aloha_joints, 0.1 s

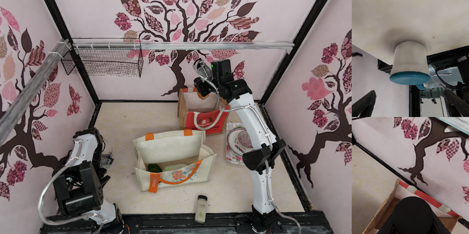R joints 24 125 147 -54 -1 -17, 528 -66 361, 77 36 -52, 54 -81 24, 43. L joints 17 89 63 -88 -22 41, 143 417 120, -47 25 -85, -47 -88 -1, 95. Camera -124 68 896, 64 -3 -77, -2 -100 2
[0.290, 1.555, 1.101, -1.528, -0.388, 0.713, 0.99, 0.411, 2.177, 2.566, -0.939, -0.023, -0.295, 0.45]

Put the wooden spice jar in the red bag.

[0.290, 1.555, 1.101, -1.528, -0.388, 0.713, 1.00, 0.390, 2.243, 2.564, -0.962, -0.094, -0.345, 0.33]
